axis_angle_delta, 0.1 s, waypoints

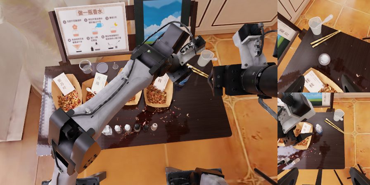R 278 -273 301, 47 2 -88, 1 -100 -1, 92. L 391 -202 165, 28 -60 -75, -90 -43 1, 65. Camera 99 -27 701, 36 -2 -93, -7 -100 0

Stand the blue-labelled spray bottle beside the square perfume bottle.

right position: 0.0 -0.1 0.1; rotation: 0.24 0.54 0.81 0.4; gripper: 9.2
left position: 0.5 -0.4 -1.3; rotation: -0.58 -0.74 0.35 0.4; gripper: 6.5
